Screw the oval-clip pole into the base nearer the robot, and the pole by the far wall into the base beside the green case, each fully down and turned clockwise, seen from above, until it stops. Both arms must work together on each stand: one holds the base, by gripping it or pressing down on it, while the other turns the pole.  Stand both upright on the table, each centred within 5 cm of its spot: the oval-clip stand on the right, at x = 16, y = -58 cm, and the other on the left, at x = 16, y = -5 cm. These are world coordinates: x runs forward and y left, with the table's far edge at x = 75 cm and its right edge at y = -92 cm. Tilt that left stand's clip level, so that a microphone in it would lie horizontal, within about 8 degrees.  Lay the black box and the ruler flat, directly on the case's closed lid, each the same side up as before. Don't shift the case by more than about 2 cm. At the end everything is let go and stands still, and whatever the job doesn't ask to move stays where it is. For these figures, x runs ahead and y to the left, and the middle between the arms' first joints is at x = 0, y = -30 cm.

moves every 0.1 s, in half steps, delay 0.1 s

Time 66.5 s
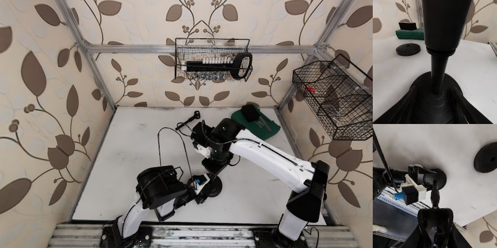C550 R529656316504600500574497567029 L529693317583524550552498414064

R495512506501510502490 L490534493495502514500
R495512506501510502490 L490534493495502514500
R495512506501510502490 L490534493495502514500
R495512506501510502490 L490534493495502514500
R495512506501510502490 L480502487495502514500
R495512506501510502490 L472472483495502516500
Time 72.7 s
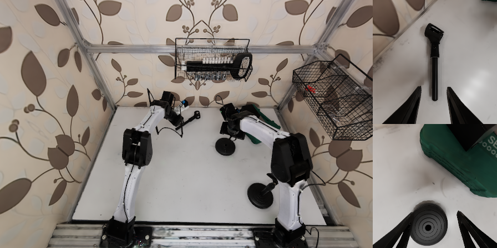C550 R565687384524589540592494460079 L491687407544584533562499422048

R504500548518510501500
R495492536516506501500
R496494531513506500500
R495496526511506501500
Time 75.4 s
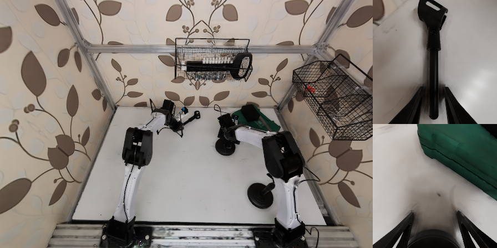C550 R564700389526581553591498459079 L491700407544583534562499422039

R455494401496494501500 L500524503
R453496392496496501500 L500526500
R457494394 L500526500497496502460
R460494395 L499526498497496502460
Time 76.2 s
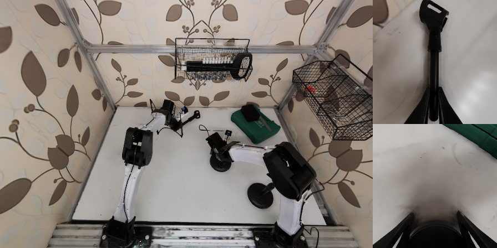C550 R550700360524580555593497463079 L491700408544582536563500423015

R471494393496504501500 L500524493
R473494392496506501500 L500524493494500502490
R481494403496506501500 L498522491494500502490
R486496415496506501500 L498522491494500502490
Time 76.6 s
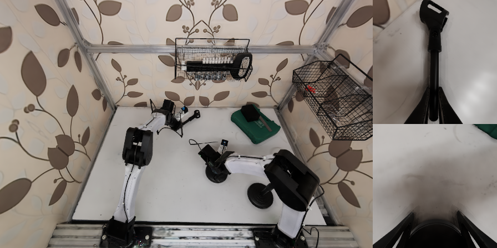C550 R543700345523580555593498464079 L491700408544582536563500423015

R501496442496506501500 L500524490494500502490
R509494463497506500500 L500522490494500502490
R515494476496506498500 L497522490494500502490
R513494480496502498500 L494522489494500502490
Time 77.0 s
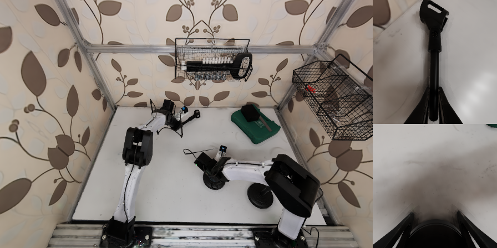C550 R541700341524580555592499462079 L491700409544582537563500423015

R511494481 L496522491494500502490
R511494481 L497522490494500502490
R509494486 L499522488492500503490
R506494491 L496522488492500503490
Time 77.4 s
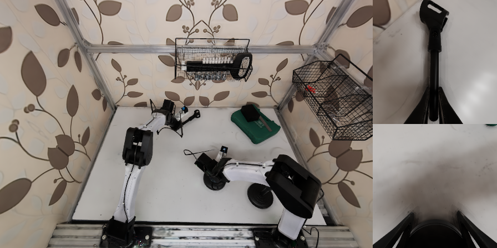C550 R543699339525580554592498461079 L491700409544582537563501423015

R502496496 L496522488492500503490
L495522486492500503490
R496498501 L496522488492500503490
R496498501 L495522486492500503490
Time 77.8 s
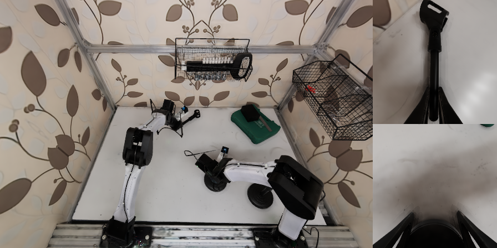C550 R543699338526581553592496461079 L491700409544582537563501423015

R496498501 L495522486492500503490
R496498501 L495522486492500503490
L495522486492500503490
L495522486492500503490
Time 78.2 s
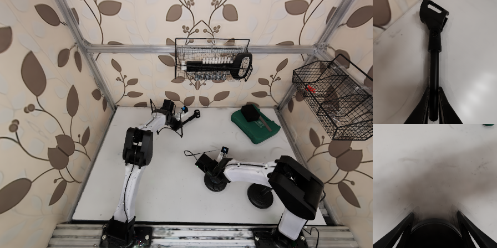C550 R543699338525581553592497462079 L491700409544582537563501423015

L495522486492500503490
L496522488492500503490
L495522486492500503490
R500470507 L494502482492500503490
R501440512 L492480476492500503490
R500400513502496509500 L489450466492500503490
R495370516503494518500 L487416457494502502490
R491372502504486532500 L488392431498510497490
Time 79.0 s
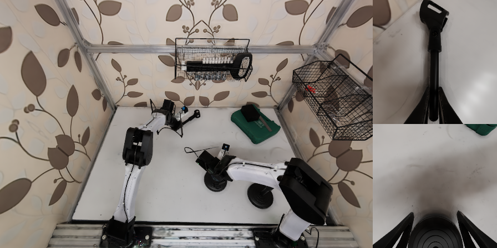C550 R542687339519581555593503464079 L491699407544583535564500423016

R488388491504478542500 L494372416504518489490
R482410476503470553500 L506370387515532476490
R473424471501466560500 L516370377526544465490
R462426474501462567500 L526366379540550454490
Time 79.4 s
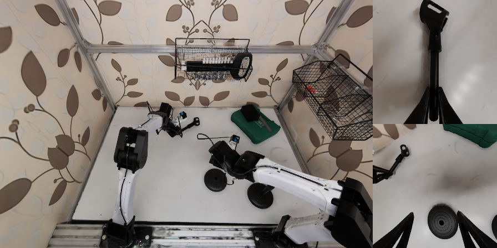C550 R541668335492580559592529474079 L488697385548585521556489418016

R450420478505460572500 L536358392554554446490
R445414477504458575500 L542352400557556439490
R441408475506456576500 L545352400554558436490
R443412478505458569500 L545356398550560434490
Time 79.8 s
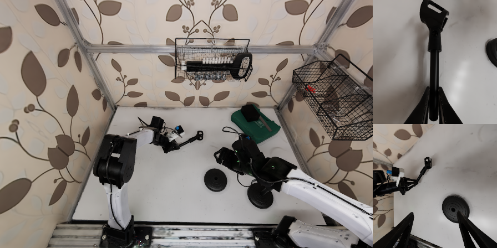C550 R537656331456570556579560487079 L490692361568572513535484408016

R447420480503462560500 L542364384546560432490
R457444487504472542500 L537374394543554437490
R466464496503480528500 L531382406541546441490
R478480501502488516500 L525392448538532454490
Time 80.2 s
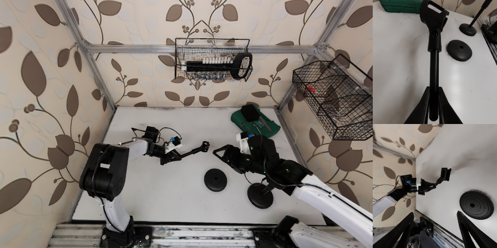C550 R533649328434558549565576497079 L494685342585553500510485402016

R486484508503494510500 L519402478533522464490
R481492517504498509500 L513410500531514474490
R472500526503498508500 L509418506527510477490
R461514535504500505500 L508420507525508481490
